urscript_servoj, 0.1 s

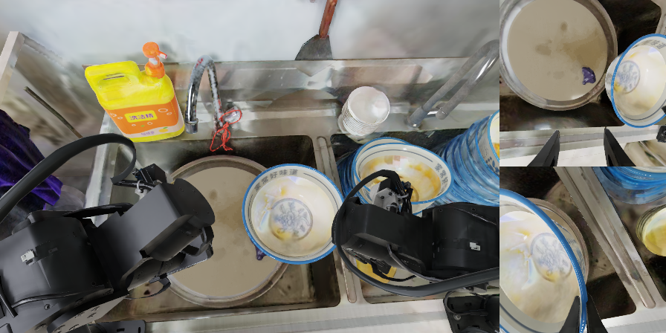R joints 71 96 72 -53 14 103, 157 -79 314, 30 15 -94, -52 -81 -29, 4. L joints -58 68 64 -63 -4 -73, 151 183 382, 28 -30 -91, 23 -90 37, 41. Camera 64 119 846, 41 -6 -91, -6 -100 4
servoj([1.2318, 1.6745, 1.2650, -0.9212, 0.2457, 1.7970]) # right
rq_move(243) # right
servoj([-1.0123, 1.1873, 1.1187, -1.0958, -0.0774, -1.2761]) # left
rq_move(142) # left

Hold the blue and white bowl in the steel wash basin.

servoj([1.2638, 1.7138, 1.3529, -0.8793, 0.2558, 1.7809]) # right
rq_move(255) # right
servoj([-1.0084, 1.1960, 1.0927, -1.0598, -0.0702, -1.2854]) # left
rq_move(145) # left
